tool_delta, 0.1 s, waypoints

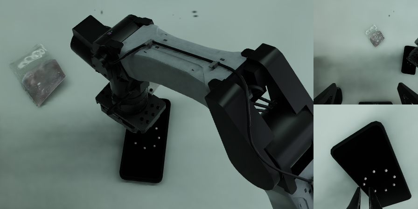R -43 783 373, 0 100 -2, 80 -1 -59, 14. L -276 516 336, -4 89 45, 100 2 4, 95. Camera 823, 0 88 47, 100 0 0

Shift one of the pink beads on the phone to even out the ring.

R498499513500500500499 L500500500
